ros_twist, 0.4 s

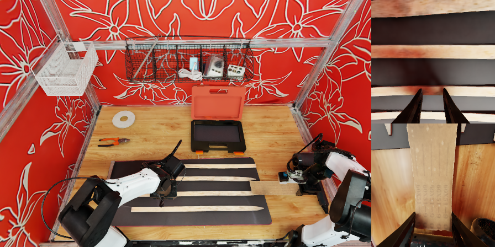R 230 -379 51, 4 15 -99, 100 -4 3, 58. L 219 160 20, 20 2 -98, 0 -100 -2, 37. Camera -124 69 875, 65 0 -76, -1 -100 -1

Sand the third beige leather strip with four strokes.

right_twist: {linear: {x: 0.004, y: 0.133, z: 0.003}, angular: {x: -0.02, y: 0.00, z: 0.02}}
right_gripper: {position: 0.042}
left_twist: {linear: {x: 0.012, y: 0.000, z: 0.067}, angular: {x: 0.00, y: -0.01, z: 0.00}}
left_gripper: {position: 0.037}
